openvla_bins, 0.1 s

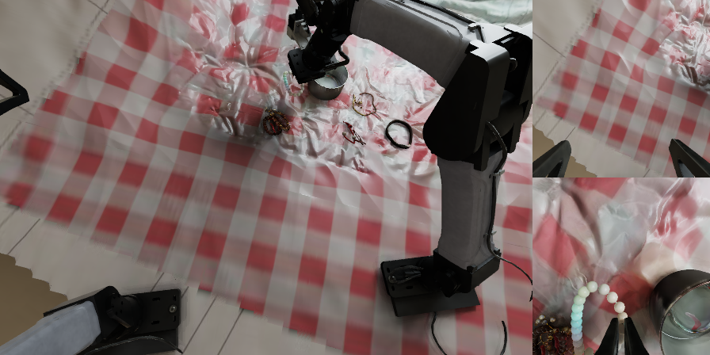R 90 -253 618, -18 8 98, 91 -35 20, 7. L -331 -90 270, -9 -17 98, 99 -11 7, 92. Camera 554, 4 -33 -94

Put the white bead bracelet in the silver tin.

135 123 119 132 133 128 0 128 128 128 128 128 128 255
